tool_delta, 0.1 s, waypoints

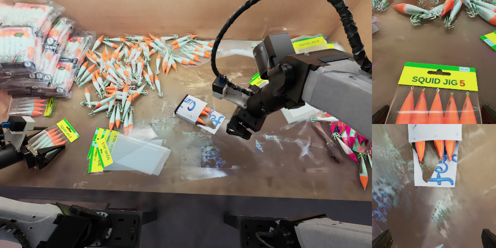R 132 454 225, -26 95 15, 52 1 85, 93. L -434 533 198, 53 56 64, 78 -2 -63, 92. Camera 549, -2 91 42, 100 2 0

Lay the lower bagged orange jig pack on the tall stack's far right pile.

R500500500500500500501 L500500500501500499488
